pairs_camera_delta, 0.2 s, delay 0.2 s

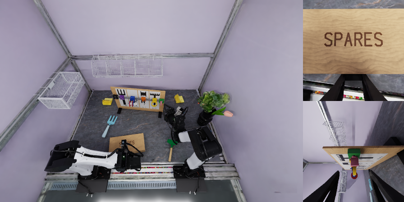R 99 52 875, -42 -70 58, 1 64 77, 66. L -167 372 798, -7 17 98, 99 -12 9, 36. Camera 886, -1 -63 -77

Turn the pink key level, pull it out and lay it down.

R: position x=-8 y=-14 z=+14 rotation rx=+0.0 ry=+0.0 rz=-0.1 grip=-1 | L: position x=-2 y=-16 z=-15 grip=-2
